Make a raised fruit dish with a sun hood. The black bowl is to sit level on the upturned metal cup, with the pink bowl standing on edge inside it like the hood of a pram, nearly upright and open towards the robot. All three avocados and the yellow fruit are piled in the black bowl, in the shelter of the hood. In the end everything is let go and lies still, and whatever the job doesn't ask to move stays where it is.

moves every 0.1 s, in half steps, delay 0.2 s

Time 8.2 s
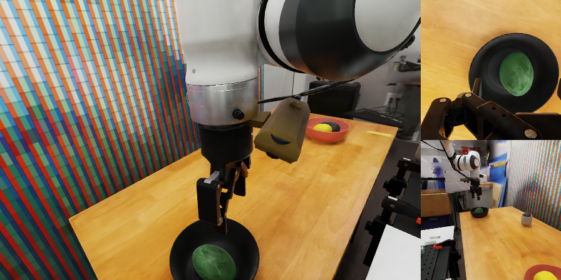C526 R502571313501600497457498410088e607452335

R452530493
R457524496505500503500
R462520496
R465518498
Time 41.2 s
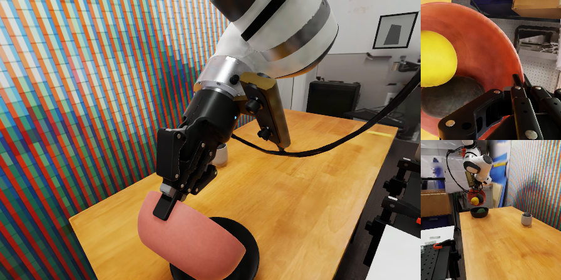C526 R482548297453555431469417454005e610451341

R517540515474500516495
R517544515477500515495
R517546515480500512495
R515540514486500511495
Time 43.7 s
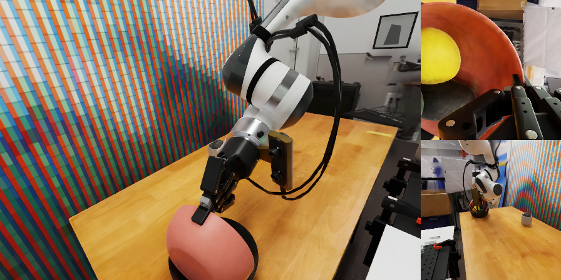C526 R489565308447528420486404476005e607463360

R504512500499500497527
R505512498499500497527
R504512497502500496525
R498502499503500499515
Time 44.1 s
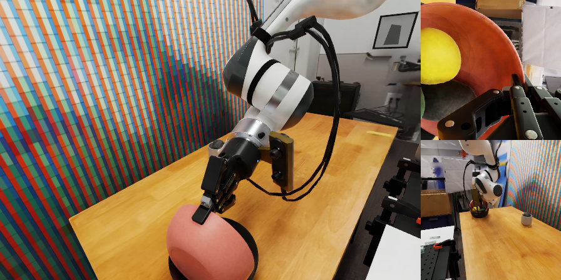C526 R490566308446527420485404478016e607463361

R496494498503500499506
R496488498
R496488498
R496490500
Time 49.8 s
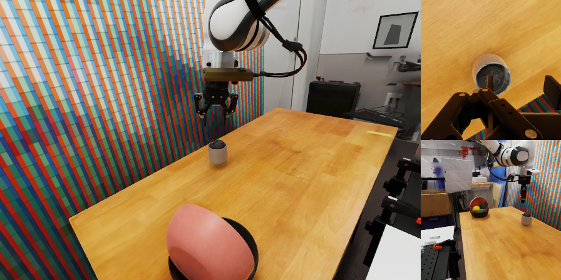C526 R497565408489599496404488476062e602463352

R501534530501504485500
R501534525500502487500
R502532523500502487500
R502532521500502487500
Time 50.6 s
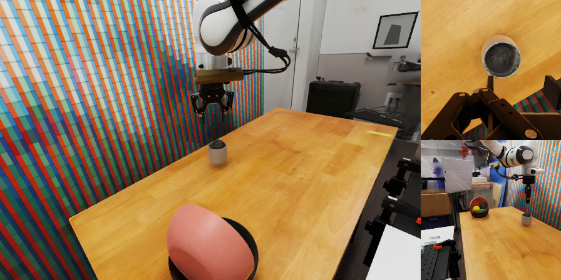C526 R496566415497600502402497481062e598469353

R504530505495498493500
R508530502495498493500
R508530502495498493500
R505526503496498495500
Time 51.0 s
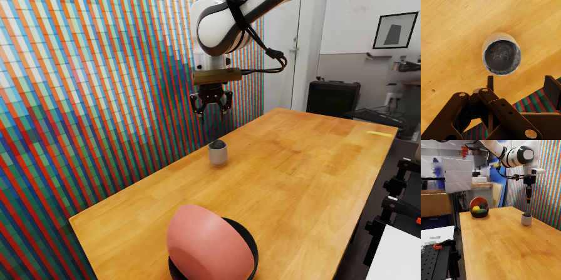C526 R496566416498600502402499481062e597471354

R503520504
R501510503
hold
R499494497
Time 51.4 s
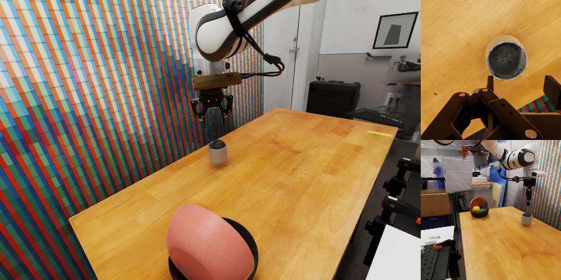C526 R497570416501600501402501482062e596474355

R498494495
R499496493
R501498494
R503498495
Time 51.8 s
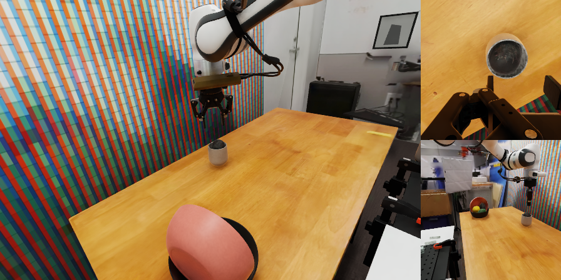C526 R497570417501600501402501481062e596474355

R502498496
R504498497
R502498496
R502498496
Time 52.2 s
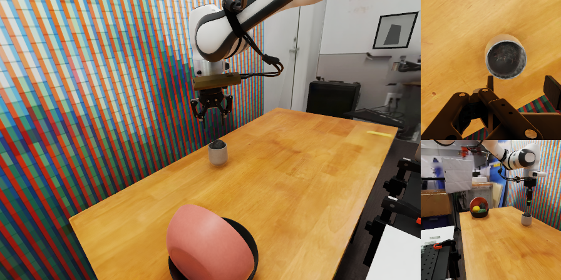C526 R497570416501600500402501480062e596474355

R507526495
R511548497
R513564497
R509568500
R503564504
R498554504
R495544504
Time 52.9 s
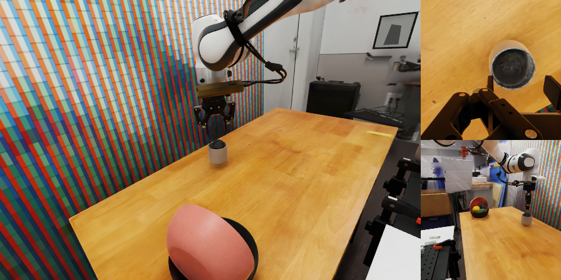C526 R499578415502600499402502481062e595475355

R495534506
R493530505
R493528505
R493530505
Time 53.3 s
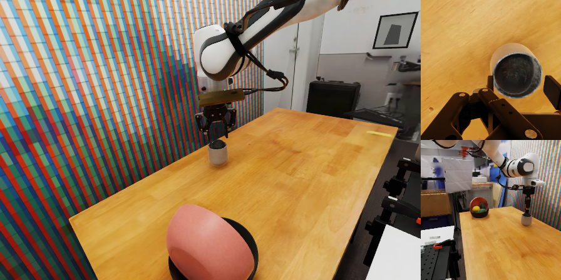C526 R499582415502600499402502481062e595477356

R493532505
R495532506
R495526506
R495520506
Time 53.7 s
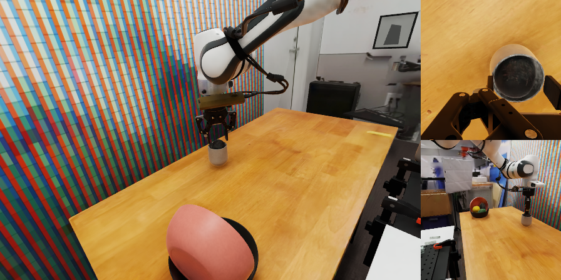C526 R499585415502600499402502481062e594478356

R493516505
R493514505
R495512504
R496508503
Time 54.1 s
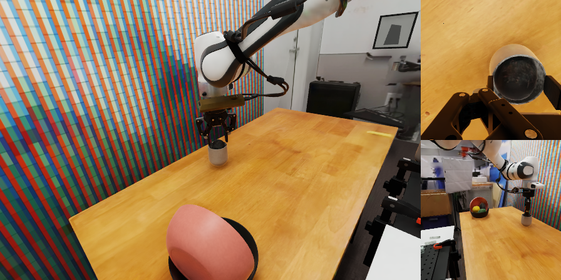C526 R499586415501600500402501481062e594478356

R499504502
hold
hold
hold
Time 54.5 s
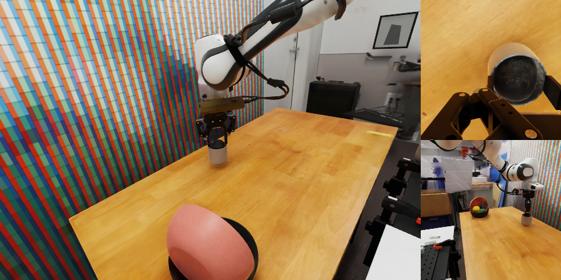C526 R499588416500600500402500481062e594479356

R500498500500500500460
R500498500500500500460
R500498500500500500460
R500500500500500500460
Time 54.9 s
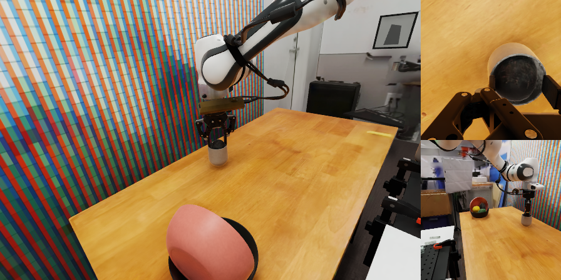C526 R498587416500600500402500481049e594479356

R500500500500500500460
R500500500500500500460
R500500500500500500460
hold
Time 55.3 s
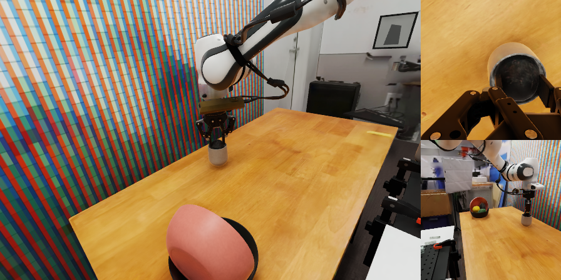C526 R498587416500600500402500481045e594479356

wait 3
R500476500
R500452500
R500414500
R503380499
R508356497
R510344498
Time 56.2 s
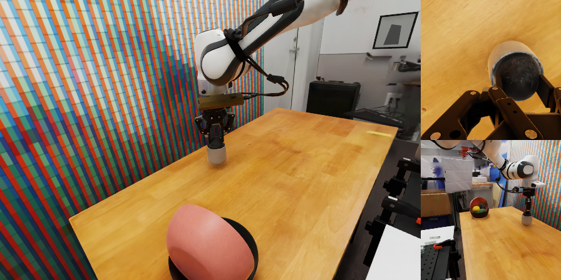C526 R497581416499600500402499481045e595476356

R516372470488506496490
R519406445479512498490
R517448450479512498490
R518480435473518500490
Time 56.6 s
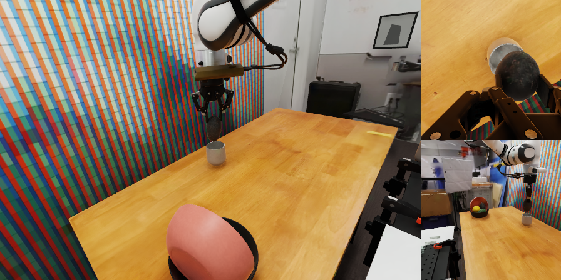C526 R497560413497600496402497482045e599469354

R522496422466522501490
R523500433473520500490
R525496425469522500490
R527492413465524502490
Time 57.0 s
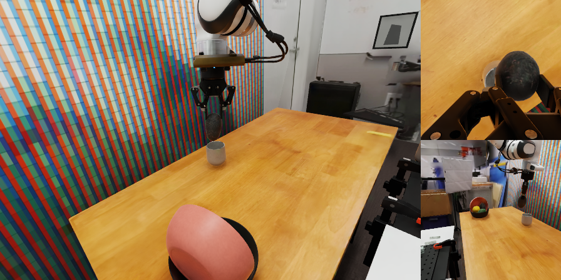C526 R498559404494598482401492489045e601466354

R526488428470520501490
R529488422469522500490
R529490414466524501490
R525490430473520500490
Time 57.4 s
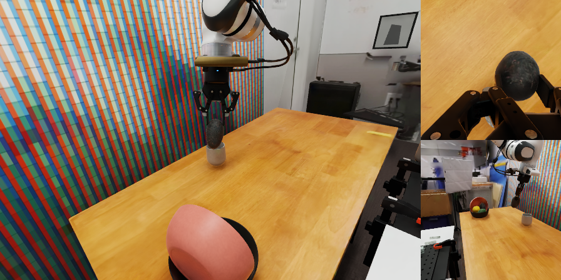C526 R499560394489594468401488498045e604463355

R526492423470522501490
R525494416468524501490
R521494432475520501490
R524496427472522502490
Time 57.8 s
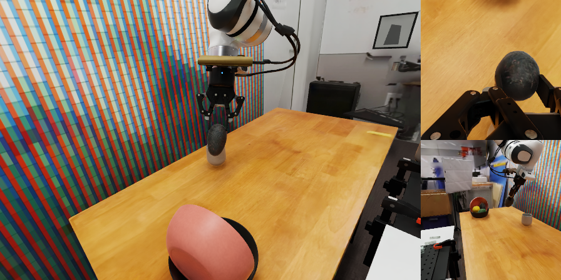C526 R500561383484587454401486509045e606460355

R524496418468524501490
R522494435475518501490
R525496430472518502490
R522496422469520504490
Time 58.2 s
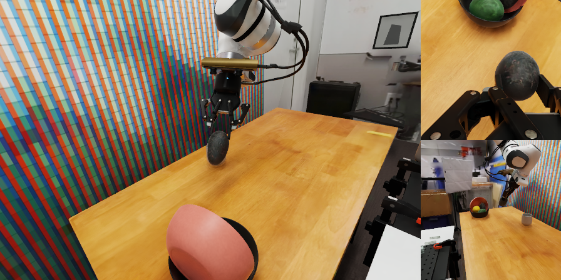C526 R501562372477579443403487520045e609457354

R521494437476516503490
R525498430473516504490
R523498420469520504490
R521496437476516503490
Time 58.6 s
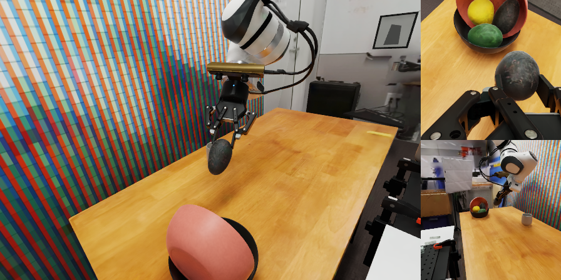C526 R502563363470569434405488530045e611455354

R524500431473516504490
R524498422469518504490
R520496438476516503490
R523498438477516502490
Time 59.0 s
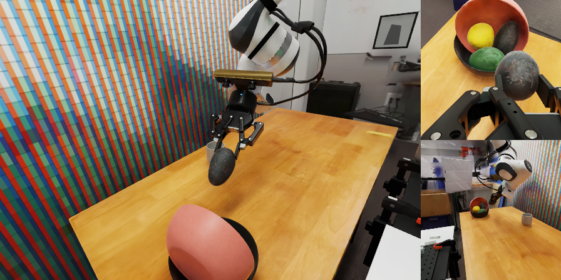C526 R503564352461556427409490540045e612454354

R520496438477514502490
R519494438476514503490
R519494454482510500490
R517494462484508501490
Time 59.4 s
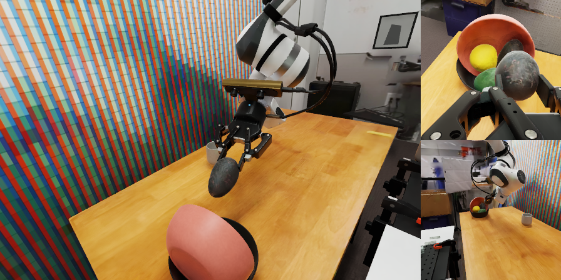C526 R505565343454545423413494548045e613454355

R516490465486508502490
R513490466486508502490
R515490467487506500490
R513490471488504501490
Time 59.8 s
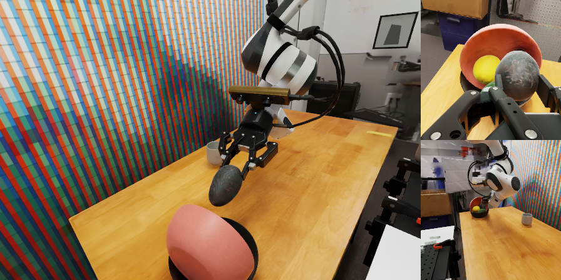C526 R506566338450539423415496553044e613454355

R512488472488504501490
R511488474488504501490
R512490472488502501490
R512488477489502499490
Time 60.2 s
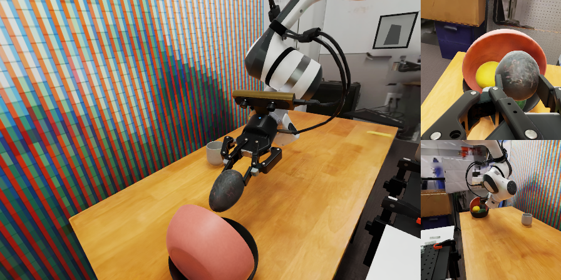C526 R506566335447535423417498556044e613454355

R511488483491500500490
R510488489494500499490
R509486491
R508486493
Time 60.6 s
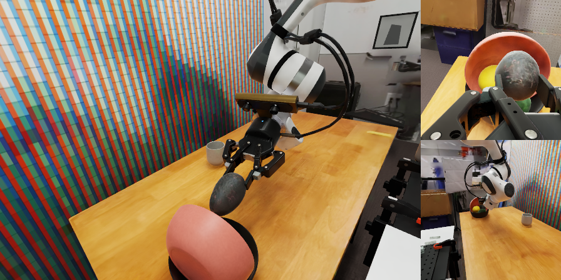C526 R507567333446533423418499557044e613454355

R507486490
R506488492
R505490494
R504492497
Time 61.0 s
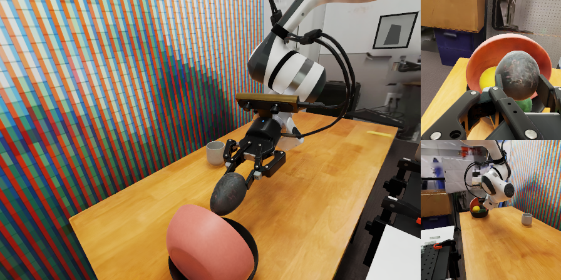C526 R507566332446532422417499556044e613453355

R503494499
hold
hold
hold
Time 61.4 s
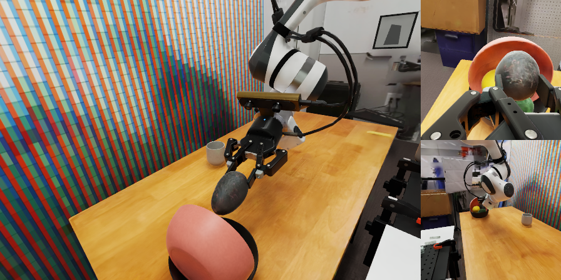C526 R508565332446531422417499556044e614453355

hold
hold
R503516490496486500490
R507530481492474503490
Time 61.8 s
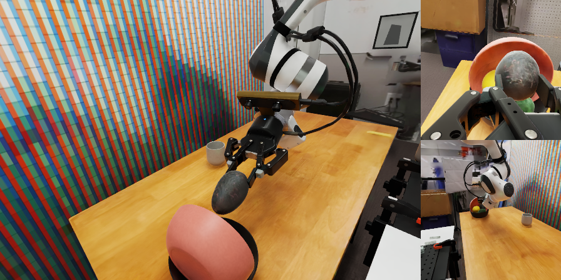C526 R508565332446531422418500557044e614453355

R508548475491462504490
R503562477488458505490
R497572480488458505490
R493574483488462505490
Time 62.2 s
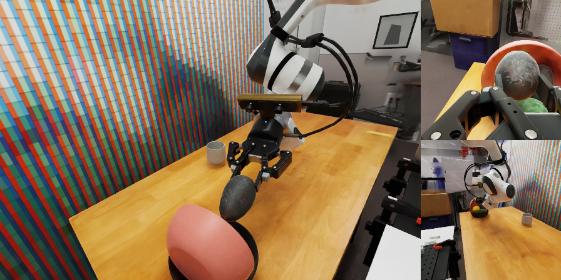C526 R511566327458527414410501544044e611457357

R490564488493470505490
R487558491495478504490
R485550490498482504490
R486544488500486504490
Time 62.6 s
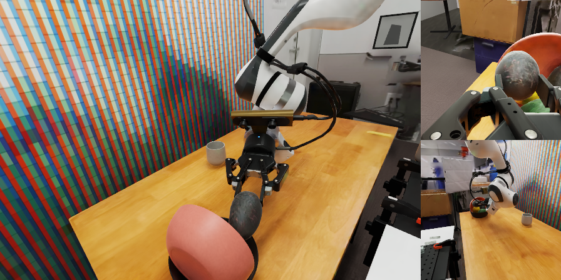C526 R512573324470522407405502532044e605466362

R488540489502488505490
R490540493502490505490
R490538493502490505490
R492540494502492505490
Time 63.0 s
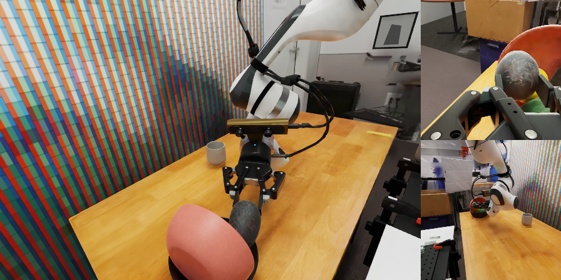C526 R511576322473521406404502529044e603470363

R492538494502492505490
R494534495502492505490
R493530496504492506490
R494526499504494506490
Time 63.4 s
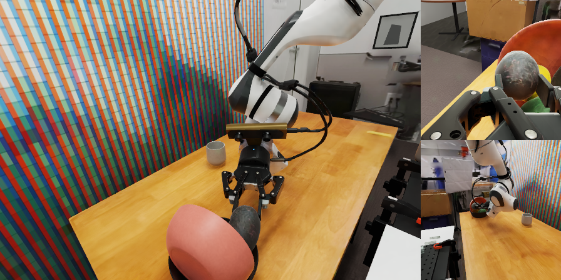C526 R511578322473520406404503528044e601472363

R494524499504494506490
R496524500504494506490
R496524500504494506490
R496522500503494504522
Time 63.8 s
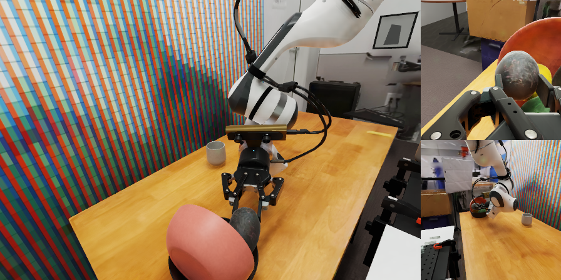C526 R510579321473520406404502528044e601473363

R496518500504496502522
R496510503502498501522
R499504502502498501515
R501498503500500500506
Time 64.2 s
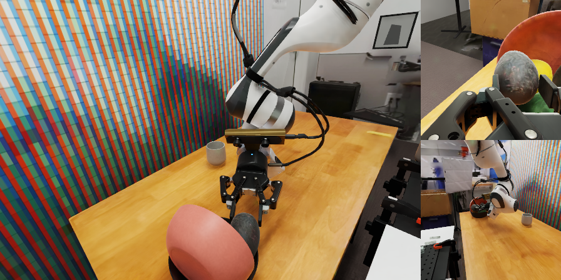C526 R510582321475521405403500525060e600475363

R502496501
R504496502
R503496499
R503496499
R503496499
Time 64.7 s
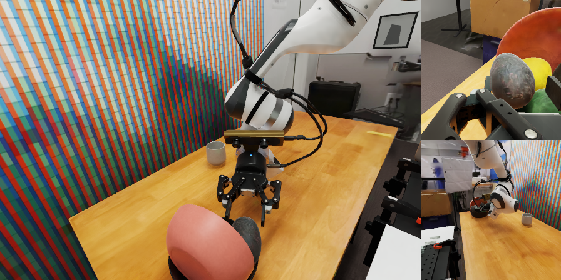C526 R510582321476521405403500525066e599475363

hold
hold
hold
hold
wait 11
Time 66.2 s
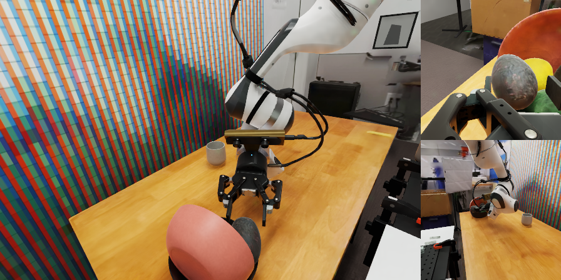C526 R510582321476521405403500525066e600475363

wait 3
R502486519
R507472539
R515454568
R520442589503500499500
R518446597507504495500
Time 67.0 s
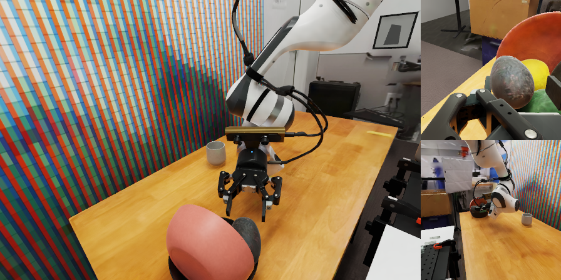C526 R510579325474520406404499526066e601473364

R513456597511506492500
R508466590513508489500
R507480556510504489500
R505488556510506489521
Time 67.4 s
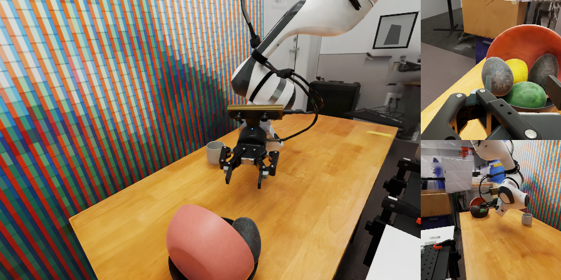C526 R511571342469524408405500532066e606469366

R504496563513508489521
R502498580515510488518
R500502565514508489509
R497506572514510489500
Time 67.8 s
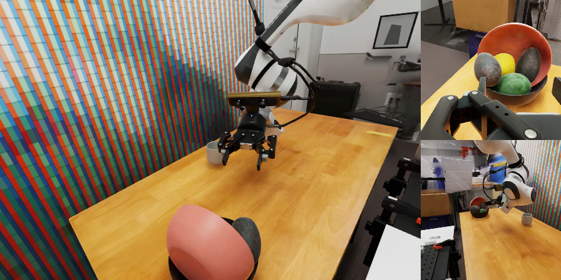C526 R511568351464528411407502538087e609466366

R491510579515510488500
R490514589518512487500
R490514571514508489500
R489516575514510489500
